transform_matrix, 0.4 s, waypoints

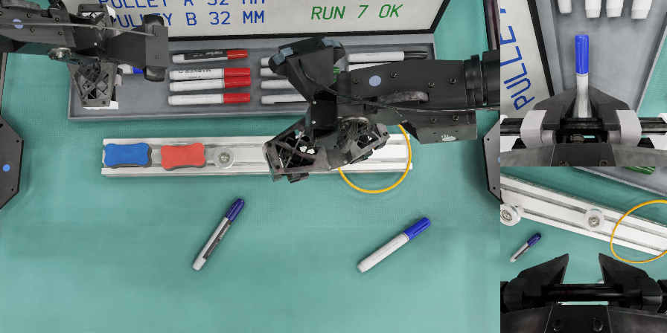R -11 -87 105, -8 4 -100, 30 -95 -7, 45. L 170 232 31, 23 -1 -97, -97 -1 -23, 13. Camera -130 1 681, 20 0 -98, 0 -100 -1
right matrix: 0.949 0.305 -0.082 -0.011 0.309 -0.950 0.043 -0.087 -0.065 -0.066 -0.996 0.105; gripper: 0.045
left matrix: 0.010 -0.974 0.228 0.170 -1.000 -0.013 -0.013 0.232 0.015 -0.228 -0.973 0.031; gripper: 0.013

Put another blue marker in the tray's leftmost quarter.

right matrix: 0.797 0.599 -0.075 -0.036 0.600 -0.800 -0.012 -0.117 -0.067 -0.035 -0.997 0.095; gripper: 0.046
left matrix: 0.019 -0.974 0.226 0.170 -1.000 -0.020 -0.001 0.232 0.005 -0.226 -0.974 0.031; gripper: 0.028
